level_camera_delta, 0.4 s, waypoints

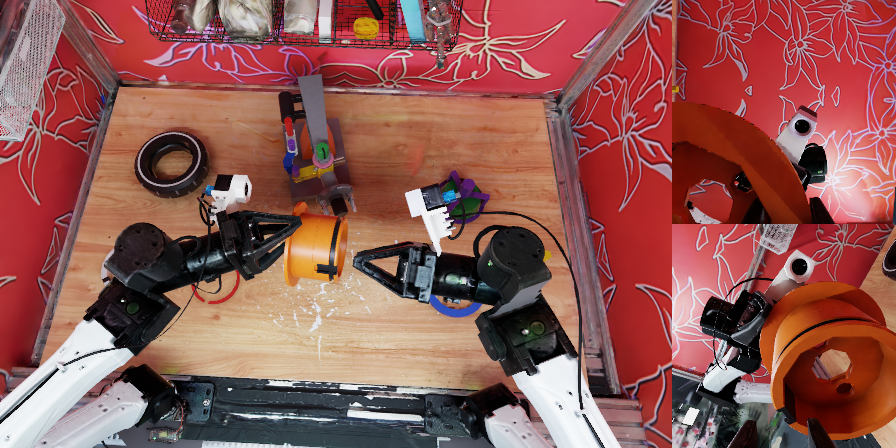R 35 547 169, -98 7 19, 15 89 42, 29. L -61 539 214, 95 -3 32, -6 -100 7, 23. Camera 890, -1 93 38, 100 1 0

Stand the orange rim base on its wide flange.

R478497506501497499499 L500500500500500500477
